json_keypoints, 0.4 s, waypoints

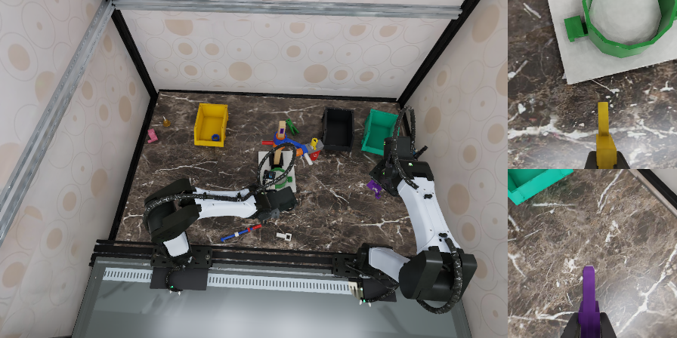R 253 -355 163, 34 -27 -90, -69 -72 -5, 14. L 191 26 60, 45 -6 -89, -15 -99 0, 12. Camera -156 48 978, 46 3 -89, 5 -100 0
{"right": {"points": [211.2, -322.9, 270.9, 264.3, -342.8, 163.8, 240.9, -367.2, 162.1]}, "left": {"points": [137.4, 33.8, 166.6, 188.8, 10.6, 59.5, 193.5, 41.8, 59.6]}}

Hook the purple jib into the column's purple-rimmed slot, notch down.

{"right": {"points": [191.3, -307.1, 284.7, 250.9, -319.3, 180.8, 240.1, -336.0, 178.5]}, "left": {"points": [119.5, -10.7, 160.5, 180.3, -24.9, 57.5, 181.0, -4.9, 57.1]}}
